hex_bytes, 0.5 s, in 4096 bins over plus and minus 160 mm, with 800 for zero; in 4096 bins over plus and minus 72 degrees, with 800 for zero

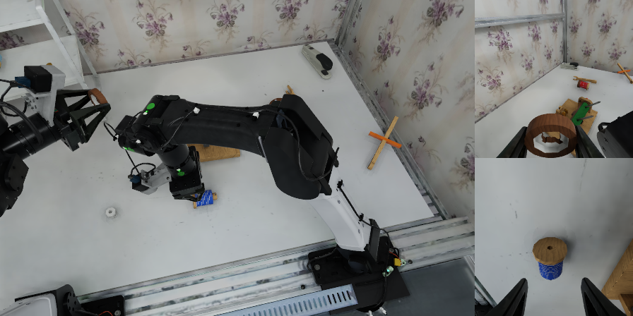R -100 637 325, 14 99 0, -20 2 98, 57. L -269 433 403, 66 12 75, 74 7 -67, 47. Camera 712, 0 84 54, 100 0 0

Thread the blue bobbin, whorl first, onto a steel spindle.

7FB7F980B8037FE7FF64A800800800800800800FB9
